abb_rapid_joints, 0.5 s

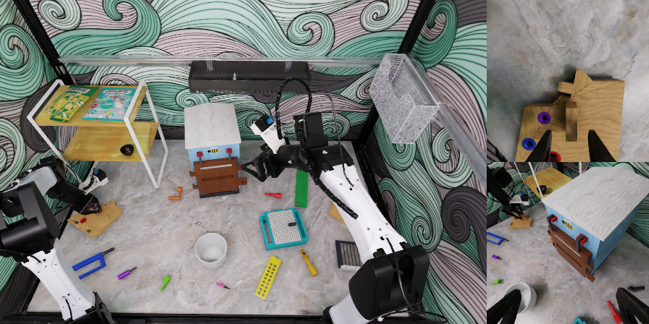R joints 16 90 89 -40 -37 -19, 375 -92 317, 43 74 -52, 82 -56 -12, 92. L joints 30 118 86 -54 15 59, 373 458 48, 19 -19 -96, -52 -85 7, 36. Camera -124 -68 885, 65 1 -76, 1 -100 0
T_ROB_R: MoveAbsJ [16.3,89.9,88.8,-40.3,-36.7,-18.8], vmax, fine, tool0;
T_ROB_R: g_MoveTo 92.4;
T_ROB_L: MoveAbsJ [29.7,118.2,85.7,-53.6,15.1,58.8], vmax, fine, tool0;
T_ROB_L: g_MoveTo 36.4;

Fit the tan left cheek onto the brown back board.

T_ROB_L: MoveAbsJ [29.0,119.5,83.7,-50.1,15.0,57.5], vmax, fine, tool0;
T_ROB_L: g_MoveTo 35.7;
